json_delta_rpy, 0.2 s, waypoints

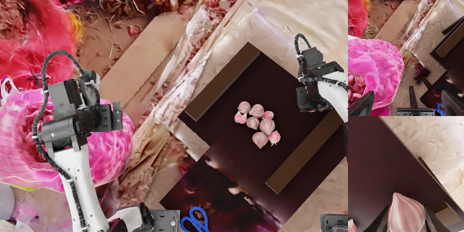R 360 -199 33, -3 -1 -100, 9 -100 0, 44. L 272 360 323, 42 0 -91, 1 -100 0, 94. Camera 5 -15 1280, 25 19 -95, 3 -98 -19

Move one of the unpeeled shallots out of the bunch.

{"right": {"position": {"x": 4.9, "y": -1.8, "z": -6.1}, "rotation": {"roll": 0.3, "pitch": -1.2, "yaw": 0.2}, "grip": 0.43}, "left": {"position": {"x": -0.1, "y": 0.0, "z": 0.0}}}
